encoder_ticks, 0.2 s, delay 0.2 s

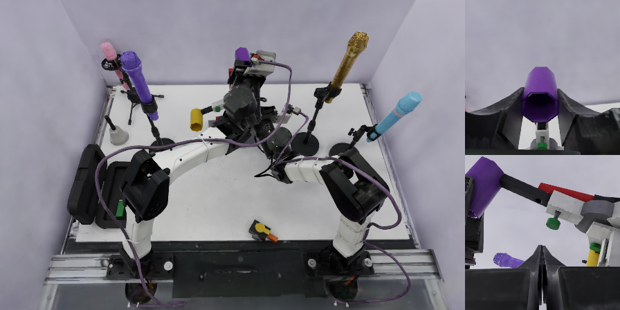R joints 35 105 51 68 13 86, 424 -8 288, 90 36 25, 24 9 -97, 0. L joints -48 114 97 38 -46 28, 473 -20 397, 97 0 25, 5 -98 -21, 41. Camera -157 12 948, 51 1 -86, -1 -100 -1
2445,3242,2623,2825,2201,3029,0,1500,3347,3153,2478,1522,2364,41

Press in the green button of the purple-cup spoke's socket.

2445,3242,2623,2825,2201,3029,0,1502,3340,3099,2520,1522,2351,0
